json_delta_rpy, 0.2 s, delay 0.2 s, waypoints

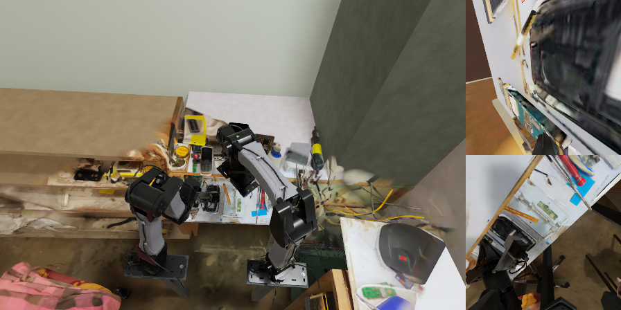R 248 -52 219, -1 0 -100, -73 -69 1, 92. L 332 120 17, 77 -9 -63, -63 6 -78, 0. Camera -174 -40 1029, 56 1 -83, 6 -100 3

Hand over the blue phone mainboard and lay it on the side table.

{"right": {"position": {"x": 0.5, "y": 0.2, "z": 0.1}, "rotation": {"roll": -0.3, "pitch": -0.2, "yaw": -0.1}}, "left": {"position": {"x": -54.3, "y": 5.4, "z": -17.6}, "rotation": {"roll": 2.0, "pitch": 9.2, "yaw": 0.7}}}
